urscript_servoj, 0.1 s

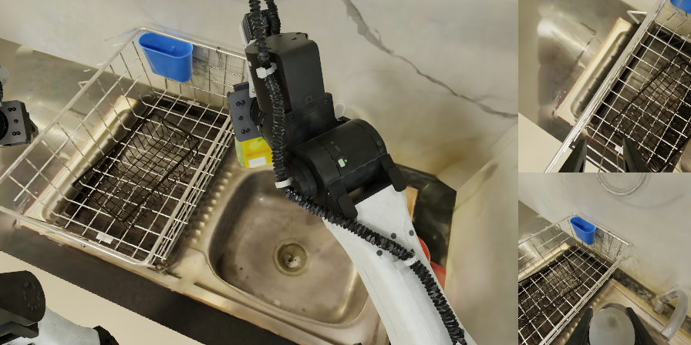R joints 33 88 114 -55 11 5, 363 -35 578, 83 31 -46, 35 -94 1, 30. L joints 26 98 118 -79 7 11, 359 385 459, 51 13 -85, 24 -97 0, 34. Camera 0 -60 948, 51 3 -86, 5 -100 0
servoj([0.5726, 1.5295, 1.9966, -0.9627, 0.1930, 0.0928]) # right
rq_move(175) # right
servoj([0.4598, 1.7045, 2.0537, -1.3743, 0.1152, 0.1837]) # left
rq_move(163) # left

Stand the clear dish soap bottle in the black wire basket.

servoj([0.6310, 1.5925, 2.1336, -1.0105, 0.2152, 0.1049]) # right
rq_move(192) # right
rq_move(164) # left
